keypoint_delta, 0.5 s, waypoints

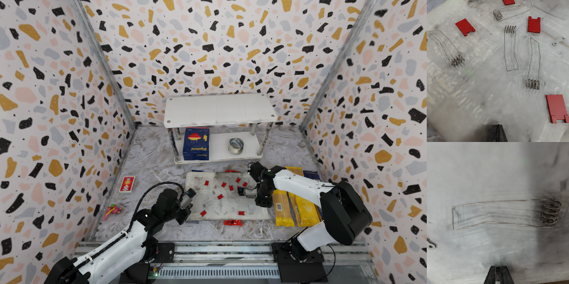R 234 820 329, 2 100 -2, 20 1 98, 5. L -93 805 305, 55 69 48, 66 -1 -75, 0. Camera 864, 1 76 65, 100 -1 0

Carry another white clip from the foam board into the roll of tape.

R483438530448475624460461607 L500501499498502500498502500
